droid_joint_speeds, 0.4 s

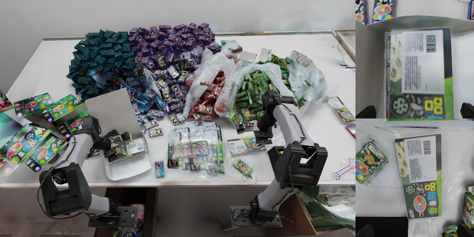R joints -8 101 89 -79 -4 -98, 318 -337 140, -1 8 -100, 100 2 -1, 92. L joints 13 85 57 -51 31 85, 290 296 95, 25 -45 -85, -95 -30 -12, 91. Camera -96 4 917, 56 2 -83, 0 -100 -3

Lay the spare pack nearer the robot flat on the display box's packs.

[0.00, 0.00, 0.00, 0.00, 0.00, 0.00, 0.00, -0.16, -0.18, 0.40, -0.78, -0.25, -0.28, 0.00]
